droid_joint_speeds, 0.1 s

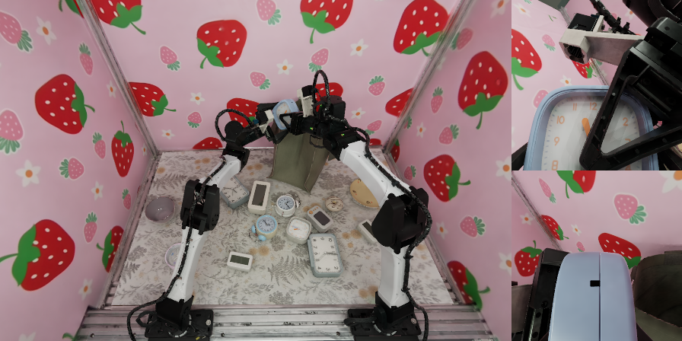R joints 20 117 115 -12 -23 13, 551 -40 359, 72 66 -22, 59 -74 -31, 39. L joints -21 145 127 50 50 7, 556 -34 357, 24 -90 35, -76 -40 -51, 94. Camera -135 56 886, 65 2 -76, 0 -100 -2

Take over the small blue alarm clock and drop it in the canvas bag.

[0.01, 0.00, -0.01, 0.00, 0.00, -0.01, 1.00, 0.00, 0.00, 0.00, 0.00, 0.00, 0.00, 0.00]
